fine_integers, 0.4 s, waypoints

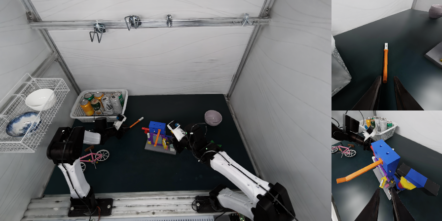R 269 -94 185, 59 60 -54, 71 -70 -1, 22. L 443 189 35, 60 -64 -48, -73 -68 -1, 25. Camera -138 -58 879, 65 -1 -76, -2 -100 -1
26897,-9391,18546,-22837,-9410,-12348,2189,44349,18910,3453,22009,-9614,13158,2471

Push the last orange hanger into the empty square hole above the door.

27073,-10396,15346,-20743,-11414,-12841,2223,45008,18685,3261,21985,-9724,13334,2402
